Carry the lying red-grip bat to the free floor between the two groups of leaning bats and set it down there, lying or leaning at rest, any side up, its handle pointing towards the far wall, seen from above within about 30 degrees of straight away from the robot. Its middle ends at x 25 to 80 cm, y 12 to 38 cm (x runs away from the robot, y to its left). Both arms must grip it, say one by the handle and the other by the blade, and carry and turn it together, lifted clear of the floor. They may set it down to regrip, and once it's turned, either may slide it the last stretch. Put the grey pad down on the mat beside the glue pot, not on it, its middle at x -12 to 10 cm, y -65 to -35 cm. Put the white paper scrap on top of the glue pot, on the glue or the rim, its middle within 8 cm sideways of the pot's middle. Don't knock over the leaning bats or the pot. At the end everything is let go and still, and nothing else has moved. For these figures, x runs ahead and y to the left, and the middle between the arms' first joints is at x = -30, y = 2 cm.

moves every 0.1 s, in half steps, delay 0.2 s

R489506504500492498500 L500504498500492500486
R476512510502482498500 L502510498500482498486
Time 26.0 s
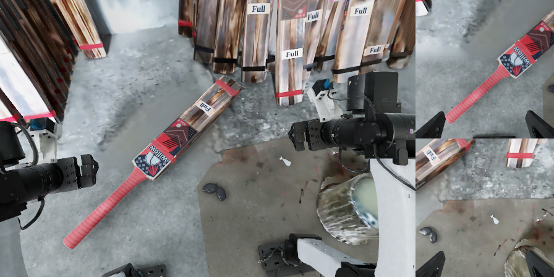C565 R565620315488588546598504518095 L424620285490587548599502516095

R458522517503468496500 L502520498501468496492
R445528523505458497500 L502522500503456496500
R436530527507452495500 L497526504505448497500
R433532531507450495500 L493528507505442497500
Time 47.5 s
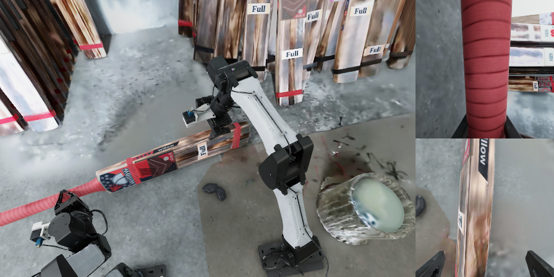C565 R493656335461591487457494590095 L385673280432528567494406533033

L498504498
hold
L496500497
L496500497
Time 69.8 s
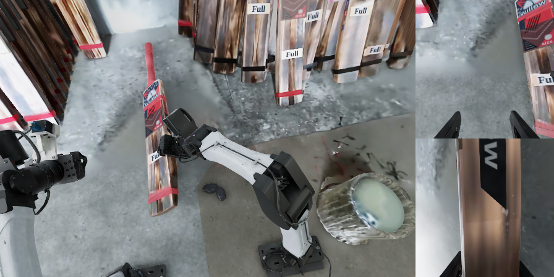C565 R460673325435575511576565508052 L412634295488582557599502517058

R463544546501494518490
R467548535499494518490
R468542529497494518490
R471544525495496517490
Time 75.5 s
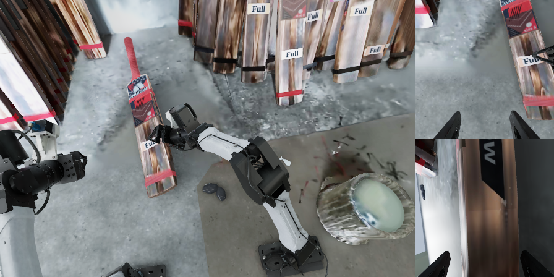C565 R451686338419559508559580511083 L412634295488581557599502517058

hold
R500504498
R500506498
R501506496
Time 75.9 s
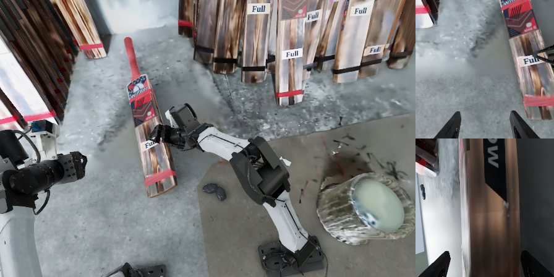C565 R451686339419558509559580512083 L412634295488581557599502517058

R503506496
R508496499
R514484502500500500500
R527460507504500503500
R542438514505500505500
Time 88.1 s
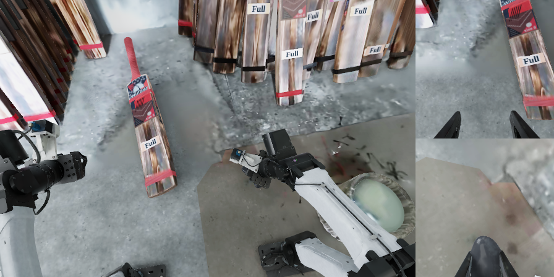C565 R536674307467592523544493590030 L412634295488581557599502517059

R536496525506510511490
R539492531510510512490
R554490540512516512490
R538486535512512512490
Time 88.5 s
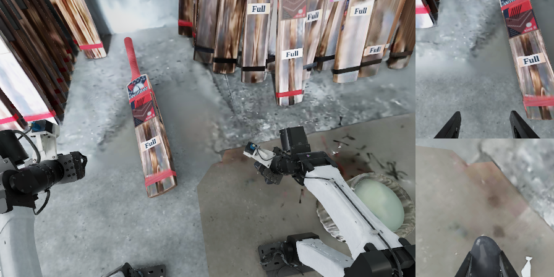C565 R546676311471592526554493584030 L412634295488581557599502517059

R536482539514510513490
R540480546516512513490
R557476555518518511490
R537472552521512510490
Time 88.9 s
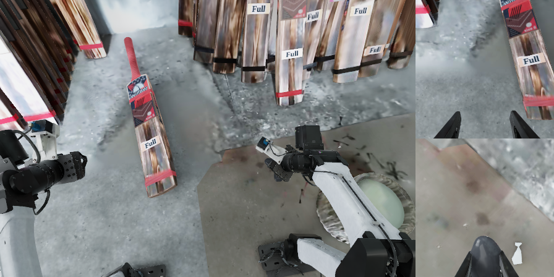C565 R557677314474592529563494577030 L412634295488581557599502517059

R537468553521510510490
R545468557521512510490
R564470564521518510490
R543470553521512508490
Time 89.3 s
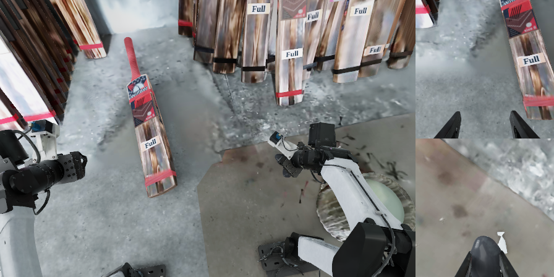C565 R567677320477591534571493570030 L412634295488581557599502517059

R541470552521512508490
R547470555521514508490
R566470565523520508490
R549470556521514506490
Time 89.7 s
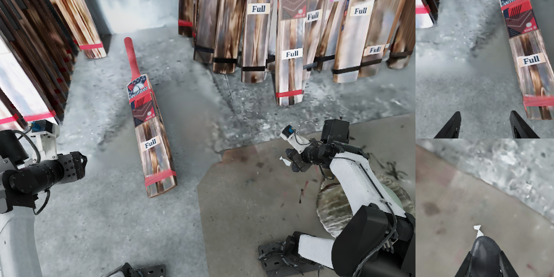C565 R577677325480590538578491562030 L412634295488581557599502517059

R547468555521516506490
R552466558521518506490
R572468564523524506490
R555470555521518506490
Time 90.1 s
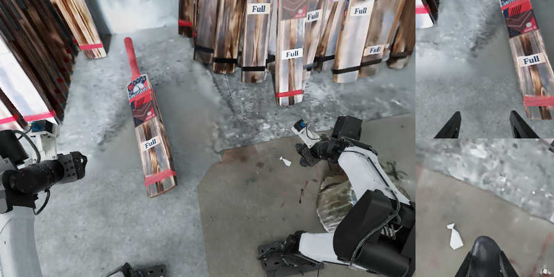C565 R587677331485589542584489554030 L412634295488581557599502517059

R553474554521520506490
R557474557521522506490
R570478562521528506490
R562500552513522508490
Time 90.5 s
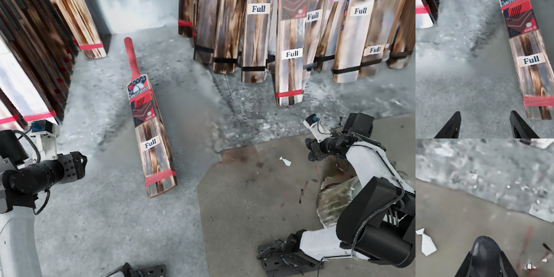C565 R597678336489588546589488543030 L412634295488581557599502517059

R547522541504516511490
R523536529500510512490
R509538518498506512490
R501522514502504511490
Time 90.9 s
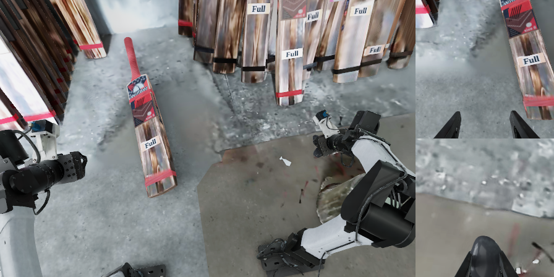C565 R606685340491589544594493535030 L412634295488581557599502517059

R499510514503502509490
R499504514505502507490
R499502514505502507490
R496500509504502509490
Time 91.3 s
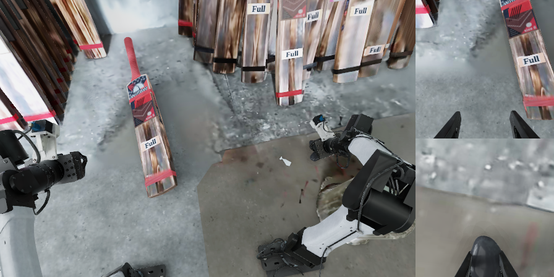C565 R605692339488591539594498534030 L412634295488581557599502517059

R495496507503502509490
R495492507503502509490
R495490505503502509490
R493492503503502509490
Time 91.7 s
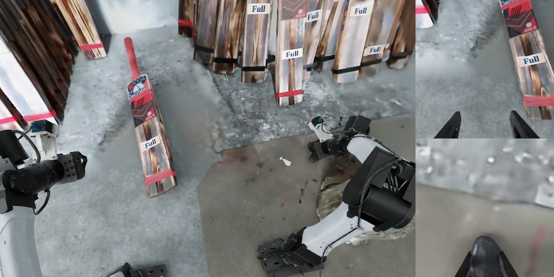C565 R605694339487592537594500534030 L412634295488581557599502517059

R492494499500502510490
R491496496500502510490
R490496498500502510490
R490496498502502511490
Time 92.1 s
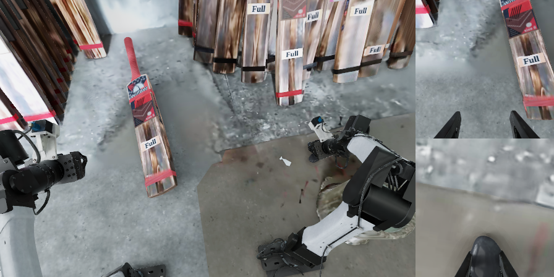C565 R605694338486592536594501534030 L412634295488581557599502517059

R490496500502502511490
R492496501503502509490
R492496501503502509490
R492496501503502509490
R492496501503502509490
R492496501503502507490
R495496503
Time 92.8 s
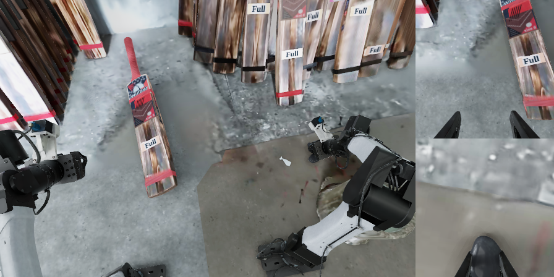C565 R604694338484592535594503533030 L412634295488581557599502517059

R497496504
R499496504
hold
hold
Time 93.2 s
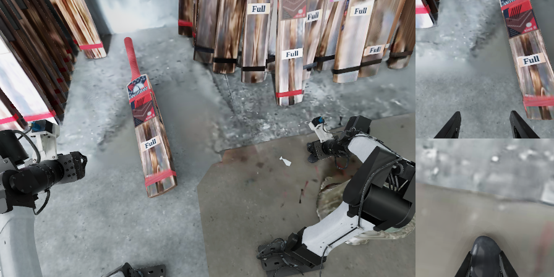C565 R604694338482592536594505533030 L412634295488581557599502517059

hold
R502498502500500498528
R500498500500498500528
R500498500500500500523
hold
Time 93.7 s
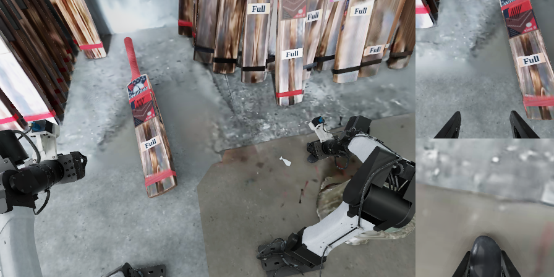C565 R604694338482592536594506533056 L412634295488581557599502517059

hold
hold
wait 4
R502486502502500498519
R503474505503500496519
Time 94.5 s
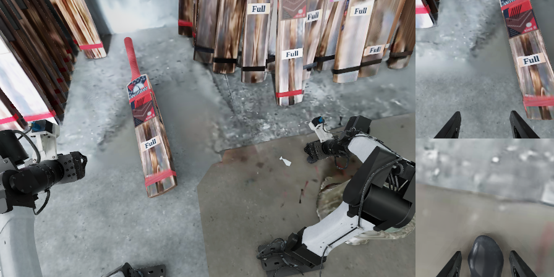C565 R604694338482592536594506533057 L412634295488581557599502517059

R505446507507500495509
R504416509509500494500
R503378509514500490500
R495358503514500490500
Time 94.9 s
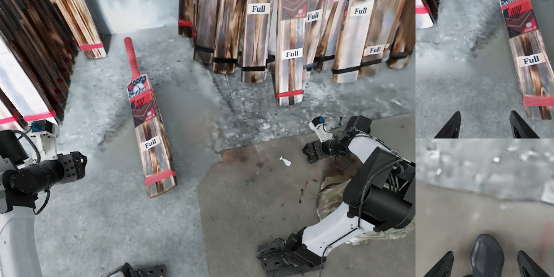C565 R603691338482591537594505533075 L412634295488581557599502517059

R480384488507512495500
R466418476500526502500
R453462465491540506500
R448490462484548507500
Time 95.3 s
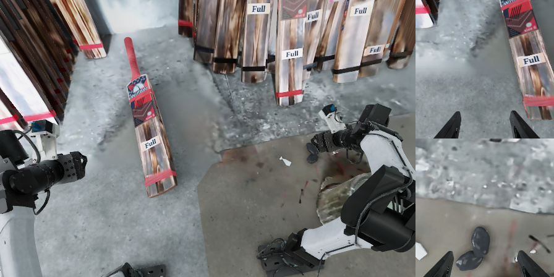C565 R603670338488588546596498529075 L412634295488581557599502517059

R449508458482554509500
R455510459484558507500
R459510458485562505500
R460510460485562503500
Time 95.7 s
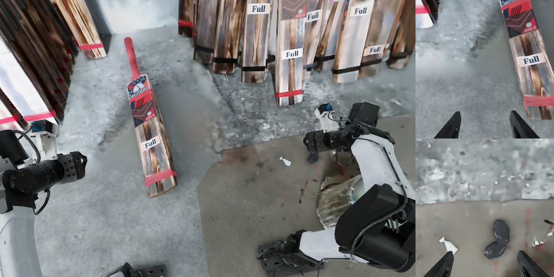C565 R593670333491591541599505509075 L412634295488581557599502517059

R460510462486562501500
R462512461486562501500
R463512459484564501500
R467510459486562499500
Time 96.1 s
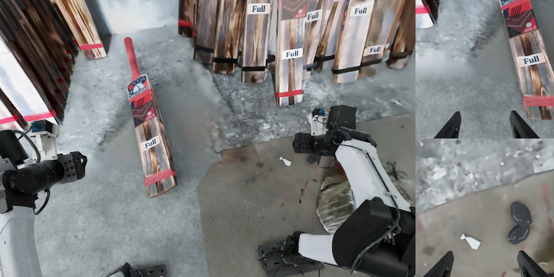C565 R584672328497594535598509483075 L412634295488581557599502517059

R482506466488550498500
R488504467491544496500
R491502472491538494500
R491500474491534492500
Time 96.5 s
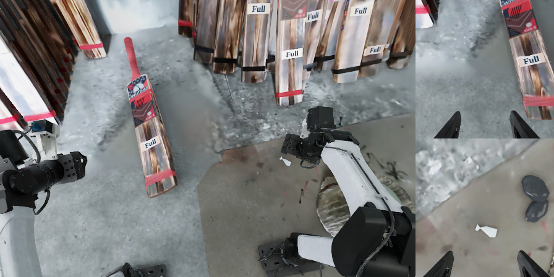C565 R578674323502596528591510461075 L412634295488581557599502517059

R488500475493530493500
R497498481495524493500
R501496484495522493500
R501496486497520491500
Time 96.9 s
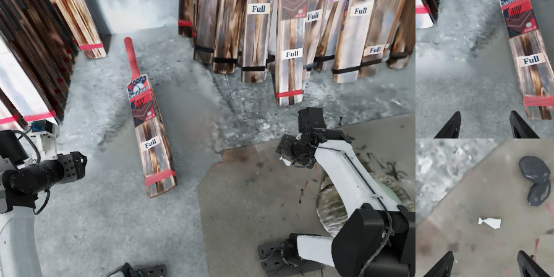C565 R575675321505597524585509448075 L412634295488581557599502517059

R496496487497518491500
R494494487497518491500
R502494490497516491500
R507494493497512491500
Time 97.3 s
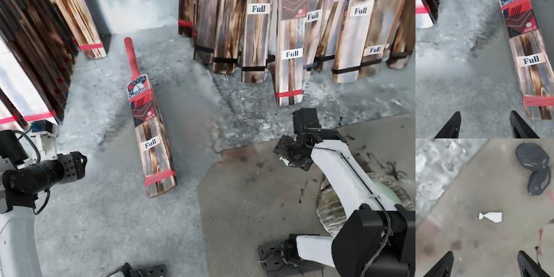C565 R573675319506597522581508442075 L412634295488581557599502517059

R511492498499506492500
R510492500500504490500
R510492502502502490500
R510492502502502490500
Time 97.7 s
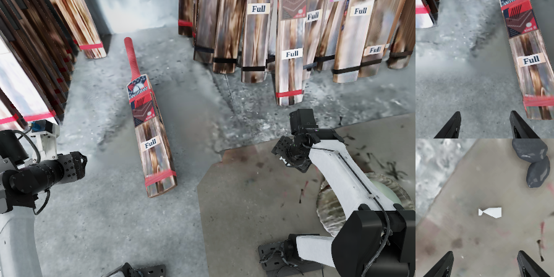C565 R572675318507598521578508438075 L412634295488581557599502517059

R510492502501500492500
R508492503
R504494503
R502496502
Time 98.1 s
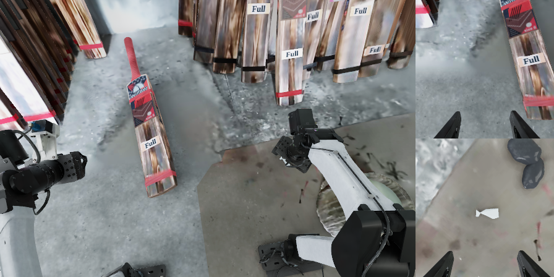C565 R573675318510597521578505438075 L412634295488581557599502517059

hold
hold
hold
R502520502
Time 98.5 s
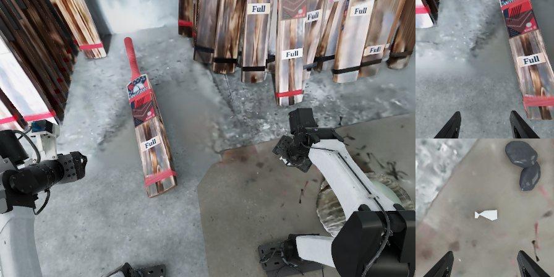C565 R574674318511597521578504438075 L412634295488581557599502517059

R506542503
R508568503
R510584502498496502500
R507570505
R508558512
R505548515
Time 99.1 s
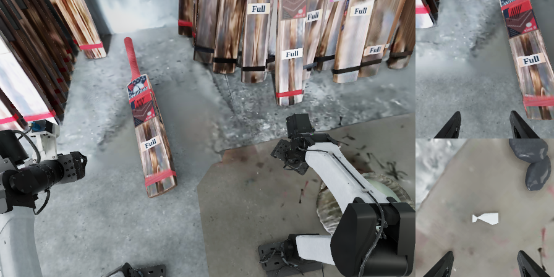C565 R575683317512598519579503438075 L412634295488581557599502517059

R506546509
R505546505
R504542503
R502540500
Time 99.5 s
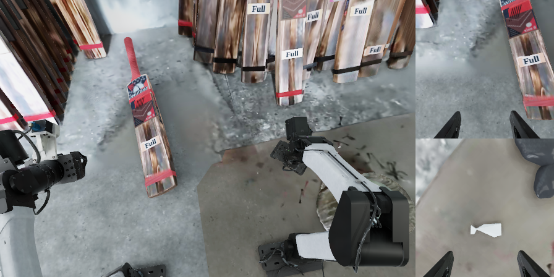C565 R575688319512597521579504439075 L412634295488581557599502517059

R502540498
R502540498
R503536496
R501534494
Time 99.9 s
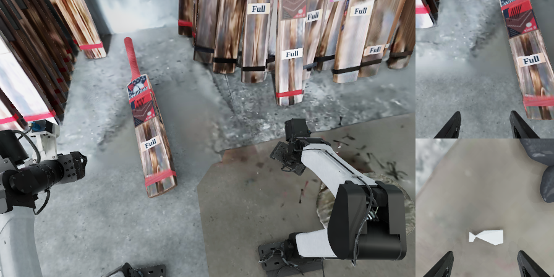C565 R576691321512597522579504439075 L412634295488581557599502517059

R501534494
R499530492
R499528492495498503500
R500524490
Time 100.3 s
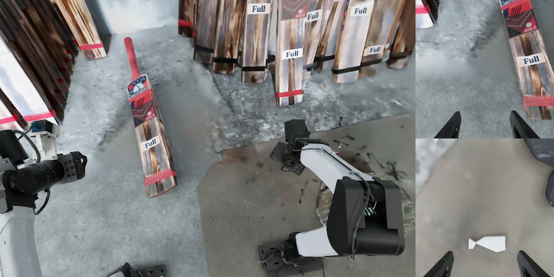C565 R576693322512597522579504439075 L412634295488581557599502517059

R500522490495498503500
R500522488495498503500
R501524486493500503500
R500520488495500503500
